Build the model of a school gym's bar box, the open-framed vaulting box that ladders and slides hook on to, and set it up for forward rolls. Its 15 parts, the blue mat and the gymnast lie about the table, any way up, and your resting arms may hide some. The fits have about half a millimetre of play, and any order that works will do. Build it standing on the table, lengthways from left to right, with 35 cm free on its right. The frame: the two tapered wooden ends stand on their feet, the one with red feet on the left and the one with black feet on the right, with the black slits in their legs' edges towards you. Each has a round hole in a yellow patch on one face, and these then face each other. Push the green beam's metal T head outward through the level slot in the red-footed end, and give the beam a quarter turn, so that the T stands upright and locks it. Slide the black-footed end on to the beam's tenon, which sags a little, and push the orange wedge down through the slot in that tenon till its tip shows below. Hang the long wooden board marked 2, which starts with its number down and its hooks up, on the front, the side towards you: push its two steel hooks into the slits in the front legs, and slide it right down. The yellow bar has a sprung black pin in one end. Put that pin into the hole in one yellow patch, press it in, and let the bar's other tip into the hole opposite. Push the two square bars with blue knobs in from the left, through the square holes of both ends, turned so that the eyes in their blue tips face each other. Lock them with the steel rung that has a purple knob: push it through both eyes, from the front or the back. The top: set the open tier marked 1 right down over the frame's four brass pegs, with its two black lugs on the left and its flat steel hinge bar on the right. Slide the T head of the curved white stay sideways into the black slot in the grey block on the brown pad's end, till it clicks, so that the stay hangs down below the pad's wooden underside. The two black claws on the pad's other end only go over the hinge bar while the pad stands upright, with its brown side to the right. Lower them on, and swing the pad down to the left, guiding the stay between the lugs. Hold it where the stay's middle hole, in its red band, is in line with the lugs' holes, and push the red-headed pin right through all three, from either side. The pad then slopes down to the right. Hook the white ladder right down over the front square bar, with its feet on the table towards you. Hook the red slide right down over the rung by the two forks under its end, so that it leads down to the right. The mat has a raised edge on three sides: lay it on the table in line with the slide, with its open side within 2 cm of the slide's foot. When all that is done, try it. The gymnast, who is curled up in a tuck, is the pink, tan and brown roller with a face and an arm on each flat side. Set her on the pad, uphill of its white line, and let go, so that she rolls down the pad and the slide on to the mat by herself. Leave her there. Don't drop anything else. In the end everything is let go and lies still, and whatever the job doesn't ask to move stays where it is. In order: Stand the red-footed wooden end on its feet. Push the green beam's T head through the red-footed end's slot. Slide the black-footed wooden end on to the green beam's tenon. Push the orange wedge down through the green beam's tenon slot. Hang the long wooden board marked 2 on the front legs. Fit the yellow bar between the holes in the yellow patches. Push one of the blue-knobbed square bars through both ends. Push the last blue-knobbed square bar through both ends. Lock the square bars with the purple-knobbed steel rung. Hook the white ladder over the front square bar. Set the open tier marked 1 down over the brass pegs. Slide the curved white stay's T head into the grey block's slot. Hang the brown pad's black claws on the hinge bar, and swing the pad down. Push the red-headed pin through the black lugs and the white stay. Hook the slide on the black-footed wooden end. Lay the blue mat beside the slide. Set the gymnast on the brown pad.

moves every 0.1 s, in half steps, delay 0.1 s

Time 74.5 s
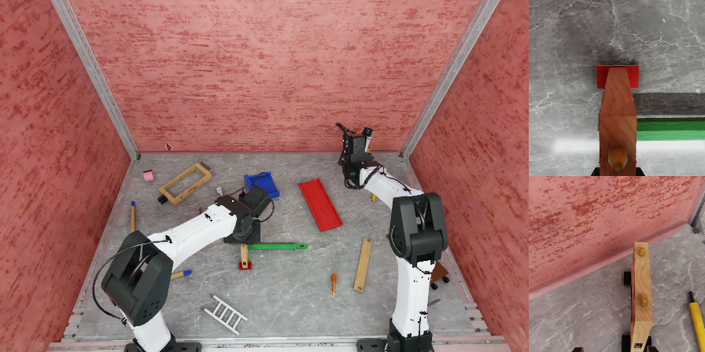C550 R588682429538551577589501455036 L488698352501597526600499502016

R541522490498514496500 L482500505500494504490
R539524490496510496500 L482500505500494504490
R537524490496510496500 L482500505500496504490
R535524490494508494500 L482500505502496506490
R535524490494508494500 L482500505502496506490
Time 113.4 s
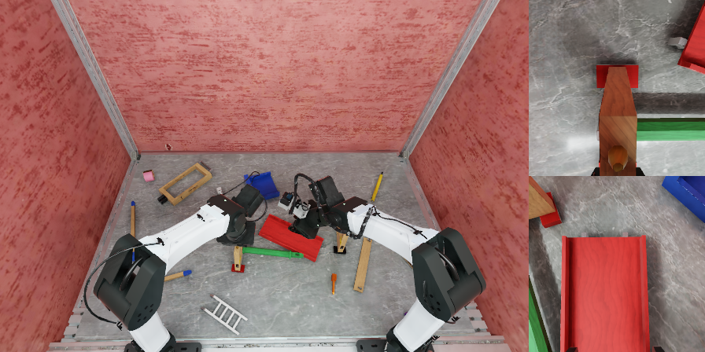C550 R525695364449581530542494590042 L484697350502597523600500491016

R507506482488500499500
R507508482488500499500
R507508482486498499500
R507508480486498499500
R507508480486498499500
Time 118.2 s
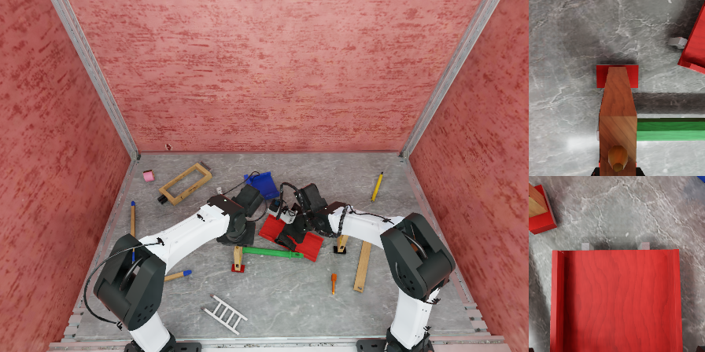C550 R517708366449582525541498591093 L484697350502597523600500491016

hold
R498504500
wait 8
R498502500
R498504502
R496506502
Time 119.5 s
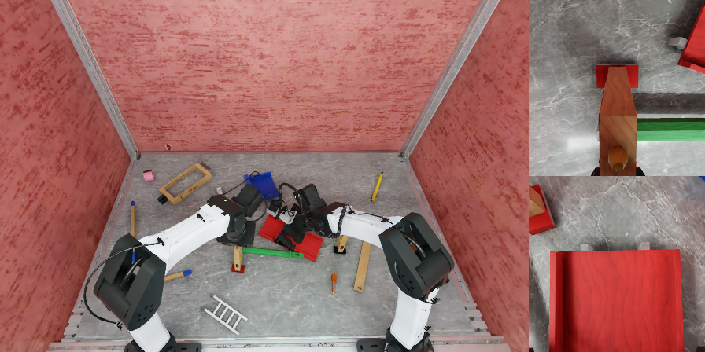C550 R517709366449583525542499591093 L484697350502597523600500491016

R496508502
R494508504
R492510504
R492512506
R492514506
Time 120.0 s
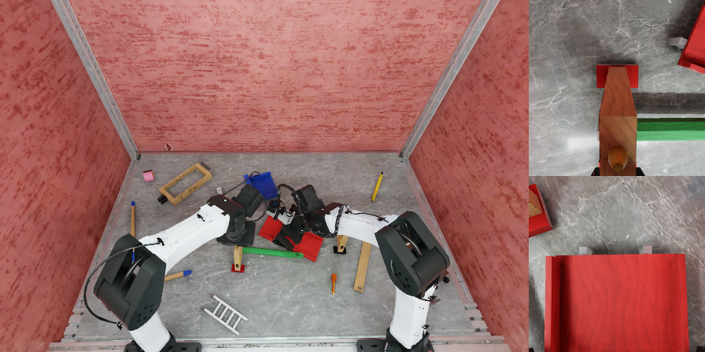C550 R516711366449583524542499591093 L484697350502597523600500491016

R492514506
R492512506
R492510506
R492510506
R494508504
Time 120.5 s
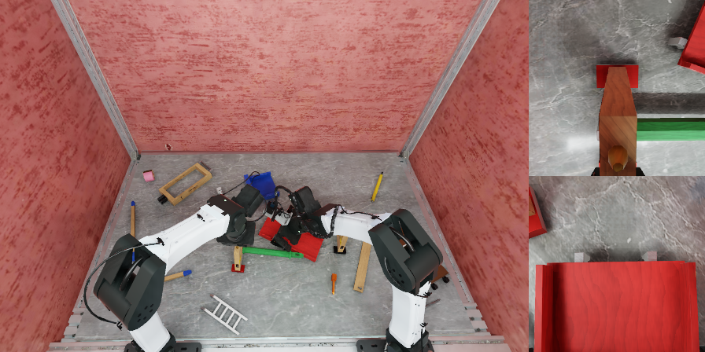C550 R514714367449583524542499591093 L484697350502597523600500491016

R496504502
hold
hold
hold
hold
R500500500500500500460
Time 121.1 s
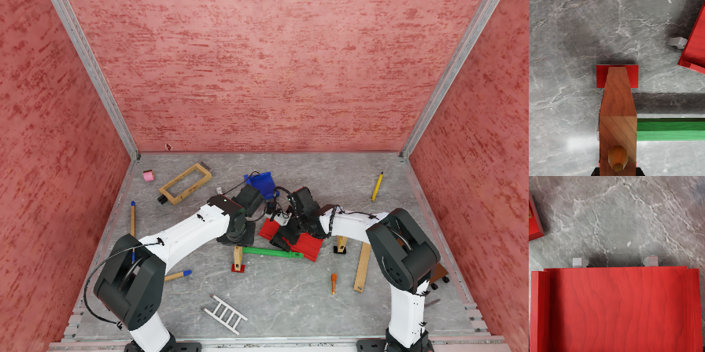C550 R513714367449583525542499591093 L484697350502597523600500491016

R500500500500500500460
R502500500500500500460
R500500500500500500460
R500500500500500500460
hold
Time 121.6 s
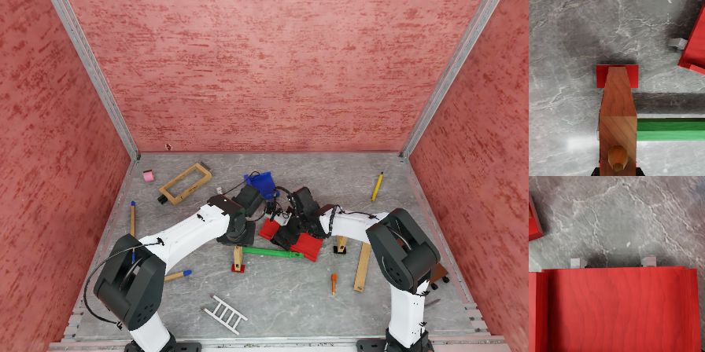C550 R513714368449583525542498591084 L484697350502597523600500491016

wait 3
R502496504
R506494508
R509486519
R515478527
R520468529
R528460534
R530452534496500498490
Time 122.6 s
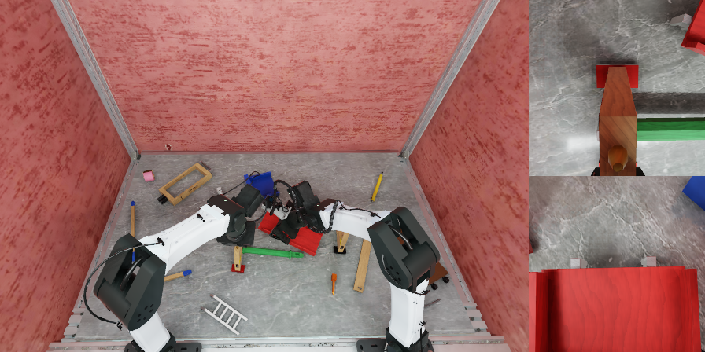C550 R513710372449582527543497590084 L484697350502597523600500491016

R526446531
R520440543498498502490
R513438555500500504490
R508436577502500508490
R505434590505502510490
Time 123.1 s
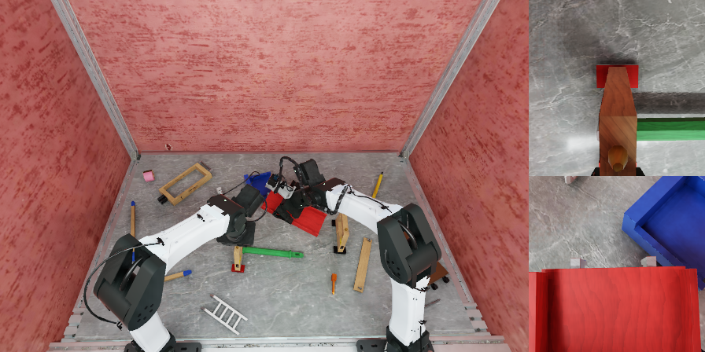C550 R515696385448579533546493589084 L484697350502597523600500491016

R511448589506496508490
R522464577504492506490
R525478561500488504490
R541506548496484500490
R552526539494480496490
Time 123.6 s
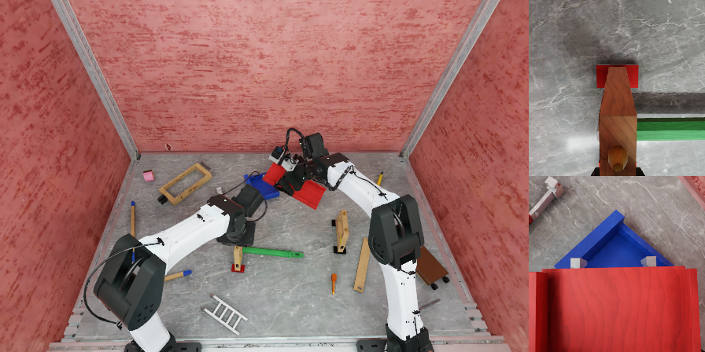C550 R517686406445574539547489588084 L484697350502597523600500491016

R555536527492480494490
R561548515488482493490
R562554501486484493490
R564558498484484495490
R548542495488488497490
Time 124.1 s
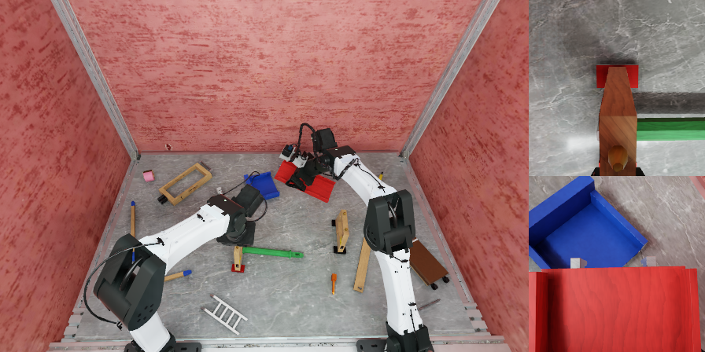C550 R528695413446578533541490591084 L484697350502597523600500491016

R548538497488490499490
R544530492490494499490
R540528494490494501490
R540526494490496501490
R536526492488496501490
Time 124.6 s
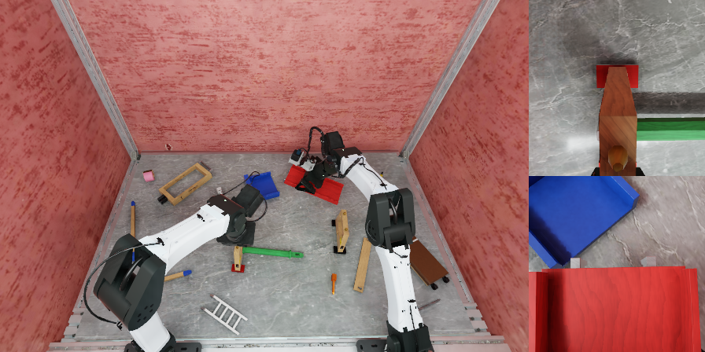C550 R537703415448581528539493592084 L484697350502597523600500491016

R525518489490496501490
R519512489492496504490
R517508489492496504490
R519508489492498504490
R523512491492498504490
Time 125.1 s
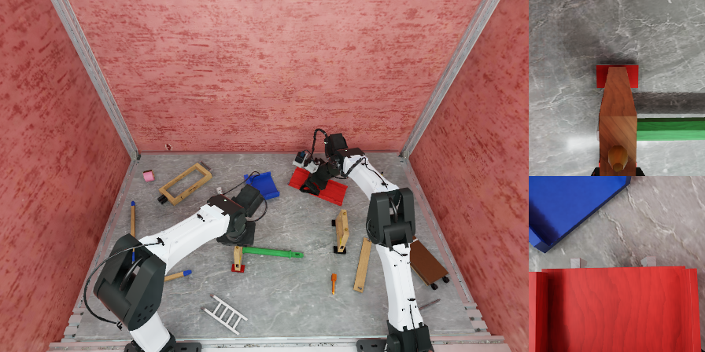C550 R540706416450582527539494592084 L484697350502597523600500491016

R525514489492498504490
R523514489490498503490
R517512487490498503490
R511510487492498504490
R507504486492496504490
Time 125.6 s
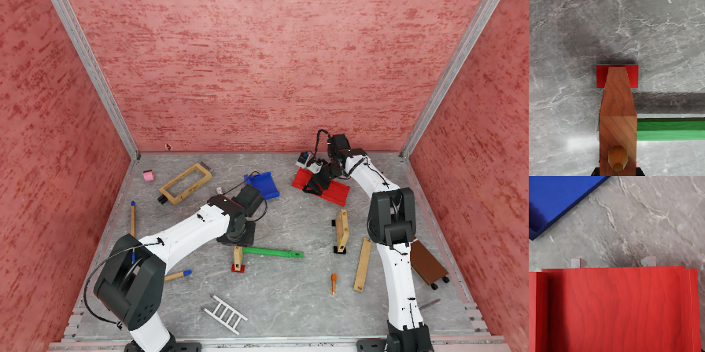C550 R543708416450583526540495592084 L484697350502597523600500491016

R507502486494496504490
R507502486494496504490
R507502486494496506490
R507502486494498506490
R507502486494498506490
R507502486494498506490
R507502486492498506490
R507502486492498506490
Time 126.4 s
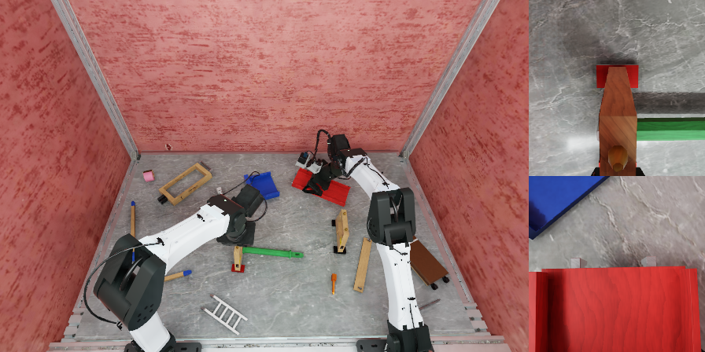C550 R543708416450583526539495592084 L484697350502597523600500491016

R507502486494498504490
R505502486494498504490
R505502486494498502490
R503502486494498502490
R505502486494498502490
R505502486494498502490
R505502486494498502490
R505502486494498502490
R505502486494498502490
R503502488494498502490
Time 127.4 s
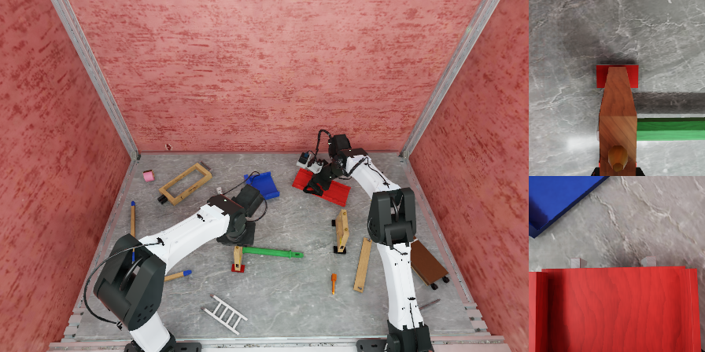C550 R544708416450583525539496592084 L484697350502597523600500491016

R503502490
R502500494
hold
hold
hold
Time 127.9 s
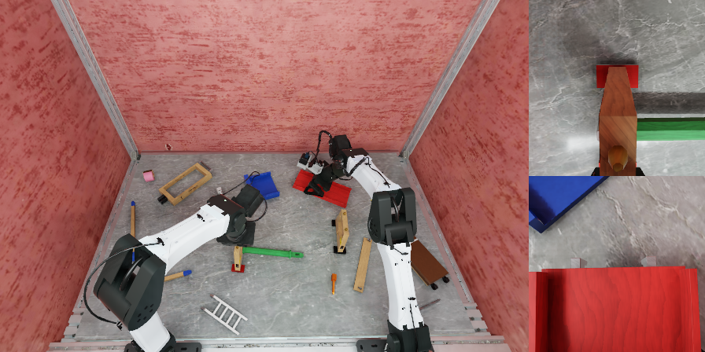C550 R544708415449583523539498592084 L484697350502597523600500491016

hold
R498508500
R498516502
R496522502
R496526502
R496530502
R496530502
R496532504
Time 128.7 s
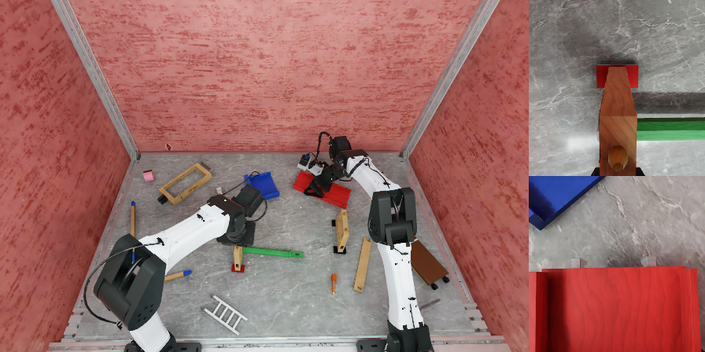C550 R544710414449583523539499592084 L484697350502597523600500491016

R496532504
R496528504
R496522502
R496518502
R496514502
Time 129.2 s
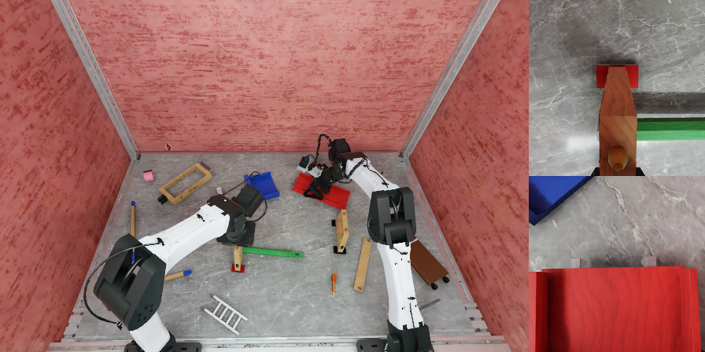C550 R544712414449583522539499592084 L484697350502597523600500491016

R496516502
R496514500
R496514500
R496514500
R496514502
R496512502
R496512502
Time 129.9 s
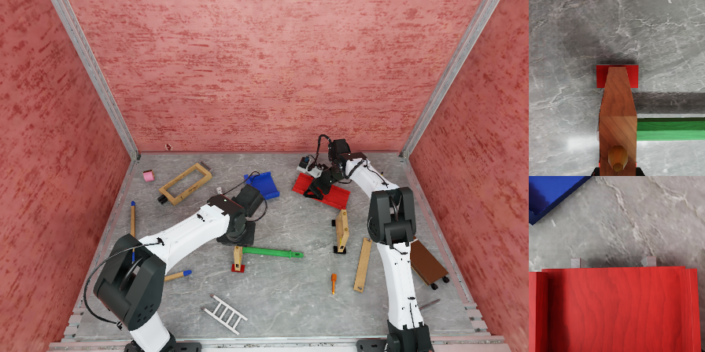C550 R544713415449583523539499592084 L484697350502597523600500491016

R496512500
R496512500
R496512500
R496510500
R496510500
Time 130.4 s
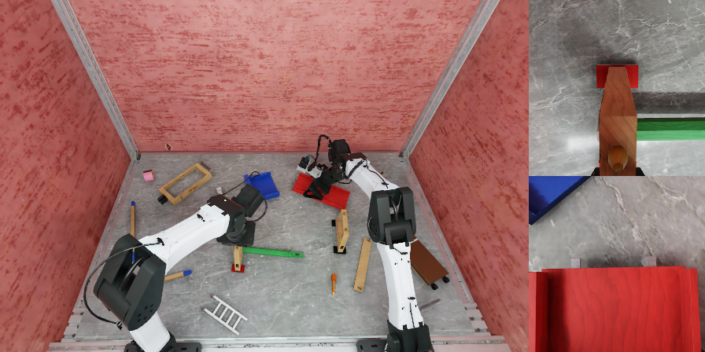C550 R544713415449583523539498592084 L484697350502597523600500491016

R496510500
R496510500
R496510500
R498508500
R498508500
R498504500
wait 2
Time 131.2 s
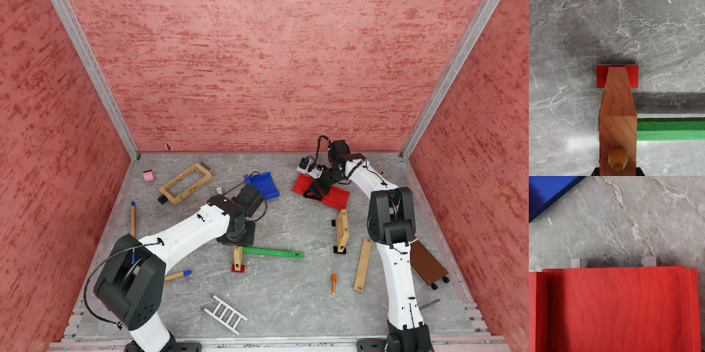C550 R544714415449583523539498592084 L484697350502597523600500491016

hold
R500502500502502500514 L506500506502496498490
R502502500502502498511 L509500511502492496490
R504502500500502498510 L515500515504486494490
R506492504 L517500519504484494490
R506490506 L521502523504482494490
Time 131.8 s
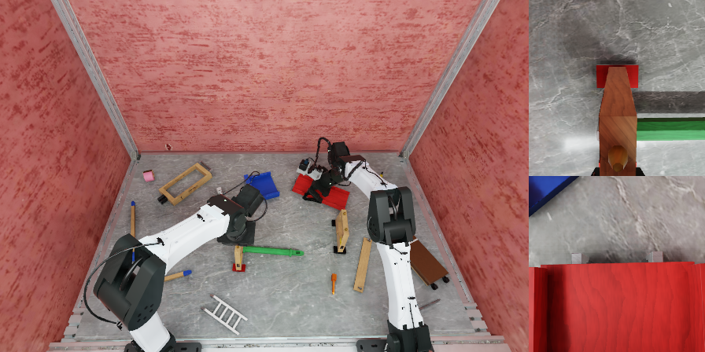C550 R544716414449583522539499592093 L485697351503597523600499494016

R504490506 L523502525504482494490
R506486504 L519508521504486496490
R508480502 L513512517502492498490
R516468499 L509510513
R524456495 L507510510
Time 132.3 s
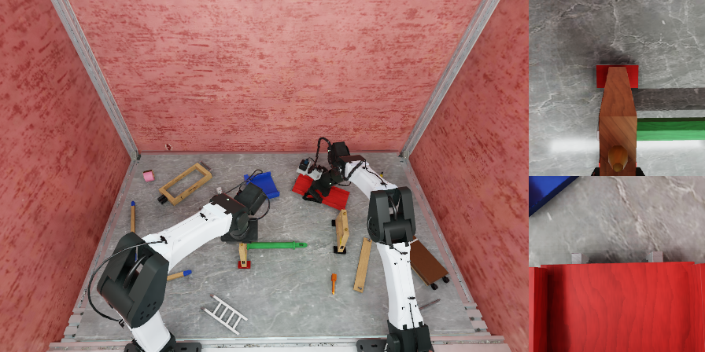C550 R544716414449583522539499592093 L487697353504597526600496501016

R533440490500504498500 L505510510
R539422484500506498500 L505508510
R535406474496512496500 L506508508
R530394468492518496500 L506508508
R522394457484528493500 L506508508
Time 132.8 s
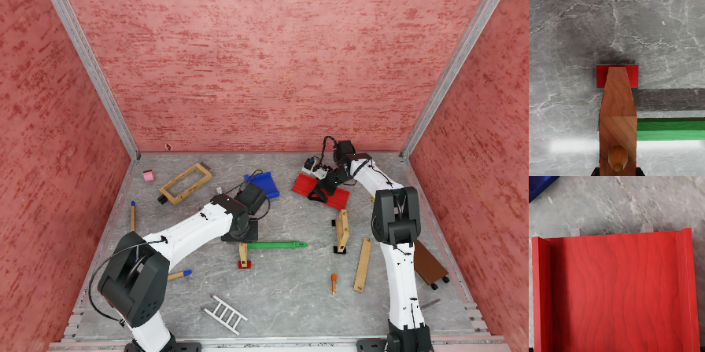C550 R549712412450584521542502591093 L487697353504597526600496501016

R523406447476536491500 L506508508
R525418439471544486500 L506508508
R528426433469548484500 L506508508
R528428429469550482500 L506504506
R524430425469548482500 L504504504
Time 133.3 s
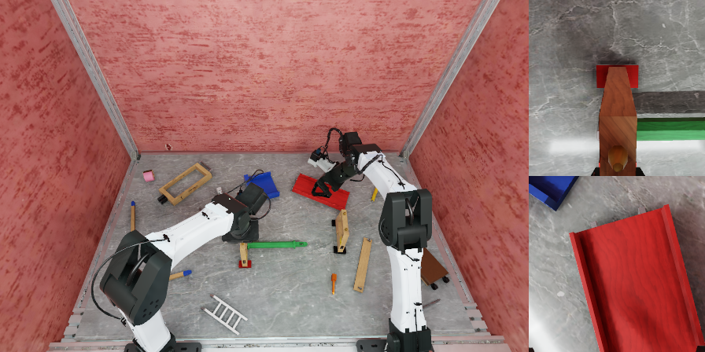C550 R552700405457588519560513579093 L487698354503597526600496502016

R524430423471550480500 L502504504
R528432421473550480500 L502504502
R532434420473552478500 L502504502
R534434420475552479500 L502504502
R537438418475552477500 L502504502
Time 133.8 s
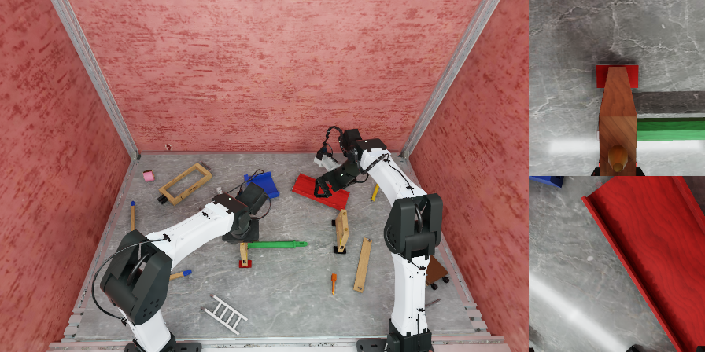C550 R554692395467593513578519559093 L487698354503597526600496502016

R537442414477552475500 L502504502
R539444412477552475500 L502504502
R541444410479552473500 L502504502
R545446414481552473500 L502504502
R545450418485548473500 L502504502
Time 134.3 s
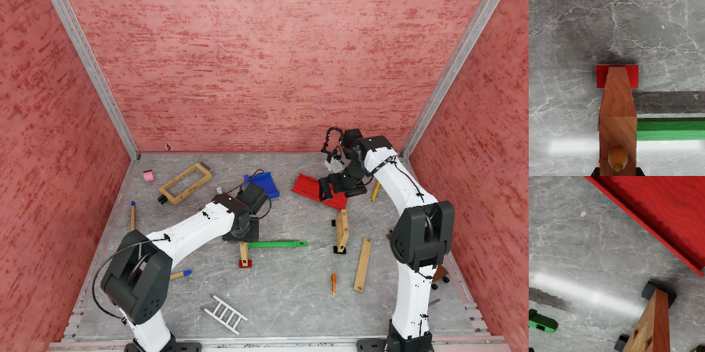C550 R558685383480598507594517531093 L488698354503597526600496502016

R540456430487540475500
R535462438491532477500
R531466446493528480500
R531468450495524482500
R528466455497520482500
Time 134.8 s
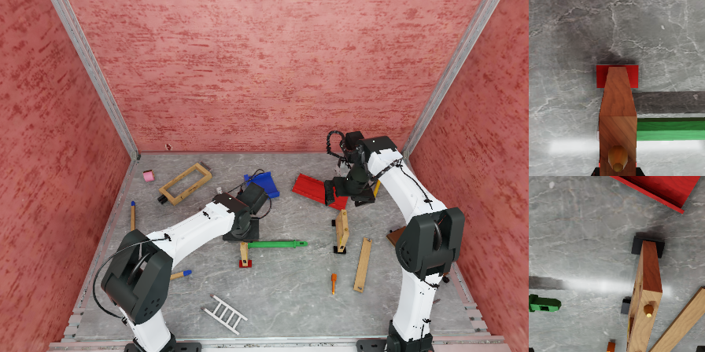C550 R562681374489599502599510507093 L488698354503597526600496502016

R526466459497516484500
R524468461497514484500
R524470461499512484500
R526468459499512484500
R524468463501510486500
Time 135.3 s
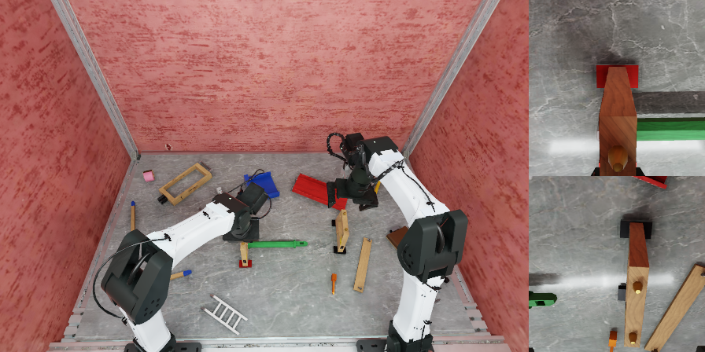C550 R564680369494600499600506496093 L488698354503597526600496502016

R522468471501506486500
R519472475501504488500
R517476477501502488500
R515476479503500490500
R515474481503500490500
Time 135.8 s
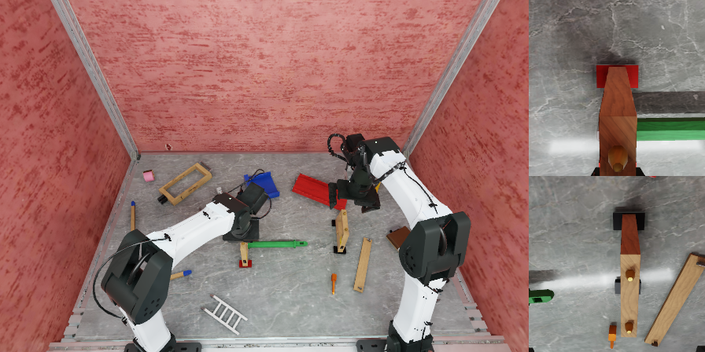C550 R565679368496600498600504492093 L488698354503597526600496502016

R515476481503500490500
R515474481503500490500
R515474481503500490500
R515474481503500490500
R515474481503500490500
R515474481503500490500
R513476483502498492500
R511482489502500494500
R508492494
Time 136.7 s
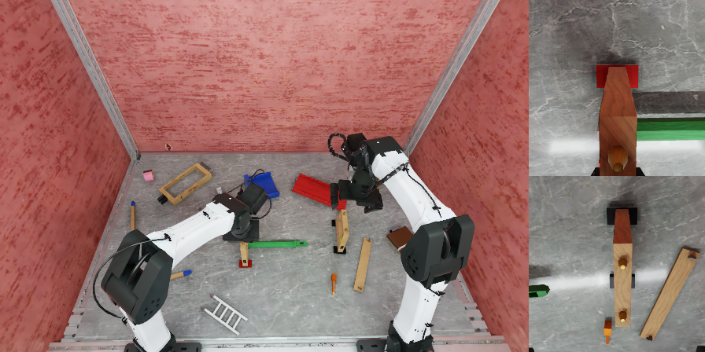C550 R566676366499600499600501492093 L488698354503597526600496502016

R504500498
hold
hold
hold
R502516500498500498460
R502530500498500498460
